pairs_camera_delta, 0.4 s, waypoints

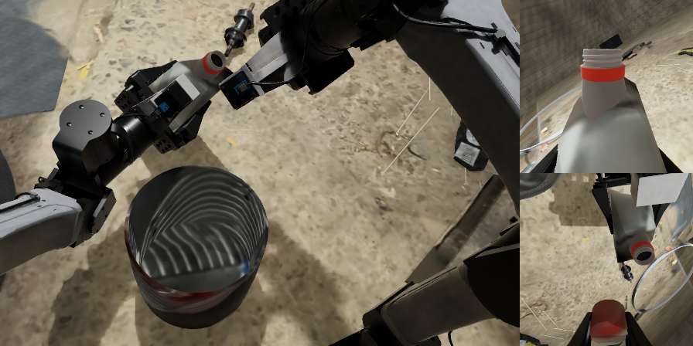R 21 -138 577, -37 6 93, -56 -81 -17, 31. L -107 -127 683, 60 -67 44, 63 74 25, 72. Camera 717, 14 -51 -85

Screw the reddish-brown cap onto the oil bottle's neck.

R: position x=-31 y=-20 z=-23 rotation rx=+5.2 ry=-3.1 rz=-5.6 grip=-31 | L: position x=-1 y=-21 z=-27 rotation rx=+7.0 ry=+1.2 rz=+0.2 grip=-42
